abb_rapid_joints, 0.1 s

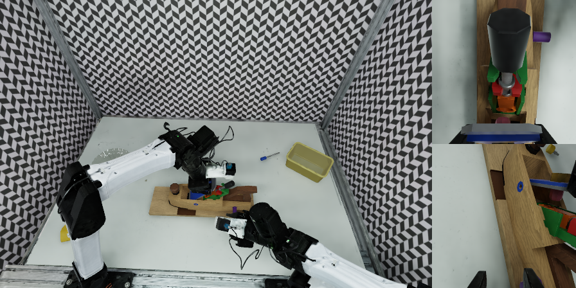R joints 47 47 17 -6 -6 -38, 174 -89 96, 46 66 -60, 87 -21 44, 33. L joints -45 109 96 -61 10 42, 282 -16 141, 6 -32 -95, -100 -4 -5, 52. Camera -110 -51 817, 65 2 -76, 4 -100 1
T_ROB_R: MoveAbsJ [47.2,46.6,17.0,-6.3,-6.3,-38.3], vmax, fine, tool0;
T_ROB_R: g_MoveTo 32.9;
T_ROB_L: MoveAbsJ [-44.8,108.8,96.2,-61.0,9.9,41.7], vmax, fine, tool0;
T_ROB_L: g_MoveTo 51.9;

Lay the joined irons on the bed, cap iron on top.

T_ROB_R: g_MoveTo 33.6;
T_ROB_L: MoveAbsJ [-43.6,110.7,96.9,-62.4,12.9,46.1], vmax, fine, tool0;
T_ROB_L: g_MoveTo 10.7;
